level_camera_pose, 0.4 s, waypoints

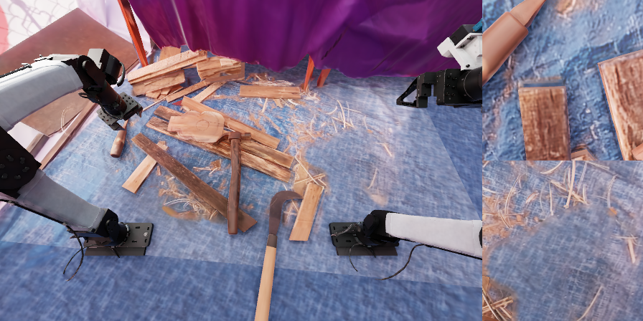R 427 310 309, -1 88 47, 100 1 0, 95. L -394 501 402, -13 97 18, 65 -6 76, 68. Camera 616, 0 90 44, 100 0 0
R607577327499588547600501500095 L401625350487597518565494576068

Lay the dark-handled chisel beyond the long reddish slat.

L382629344494597524597500524068
